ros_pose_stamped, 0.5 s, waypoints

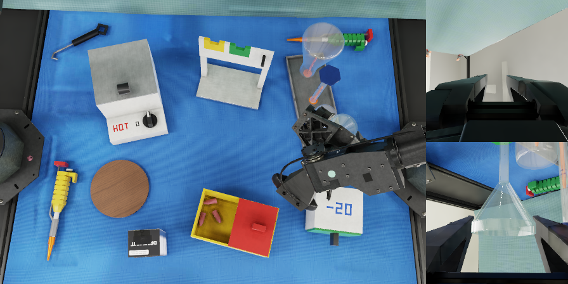R 48 -238 137, 55 -43 -72, 62 79 1, 50. L 179 114 585, 51 -65 56, -3 64 76, 25. Camera -180 4 819, 27 0 -96, 3 -100 1
right_pose: {position: {x: 0.0483, y: -0.2382, z: 0.1373}, orientation: {x: 0.304, y: 0.875, z: -0.119, w: 0.358}}
right_gripper: {position: 0.0495}
left_pose: {position: {x: 0.1790, y: 0.1138, z: 0.5850}, orientation: {x: 0.403, y: 0.235, z: 0.123, w: 0.876}}
left_gripper: {position: 0.0247}

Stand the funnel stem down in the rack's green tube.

right_pose: {position: {x: 0.0480, y: -0.2385, z: 0.1091}, orientation: {x: 0.301, y: 0.874, z: -0.124, w: 0.361}}
right_gripper: {position: 0.0078}
left_pose: {position: {x: 0.1790, y: 0.1138, z: 0.5849}, orientation: {x: 0.403, y: 0.235, z: 0.123, w: 0.876}}
left_gripper: {position: 0.0258}
